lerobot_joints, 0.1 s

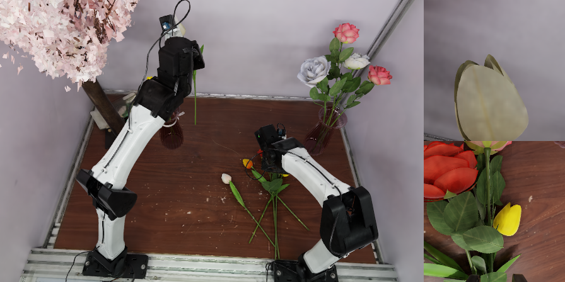R joints 23 96 71 -52 24 30, 341 -235 118, 32 -31 -89, -22 -94 25, 21. L joints -31 115 137 -29 -33 -20, 518 98 489, 99 4 -12, 7 -96 27, 2. Camera -91 4 959, 53 1 -85, 4 -100 1
{"right_j1.pos": 23.5, "right_j2.pos": 96.4, "right_j3.pos": 70.5, "right_j4.pos": -51.9, "right_j5.pos": 24.2, "right_j6.pos": 30.2, "right_grip.pos": 23, "left_j1.pos": -31.5, "left_j2.pos": 115.3, "left_j3.pos": 137.5, "left_j4.pos": -29.3, "left_j5.pos": -33.4, "left_j6.pos": -19.8, "left_grip.pos": 2}

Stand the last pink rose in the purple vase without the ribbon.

{"right_j1.pos": 24.4, "right_j2.pos": 98.8, "right_j3.pos": 72.1, "right_j4.pos": -56.0, "right_j5.pos": 22.3, "right_j6.pos": 30.9, "right_grip.pos": 23, "left_j1.pos": -31.5, "left_j2.pos": 114.8, "left_j3.pos": 139.8, "left_j4.pos": -27.6, "left_j5.pos": -34.4, "left_j6.pos": -19.5, "left_grip.pos": 0}
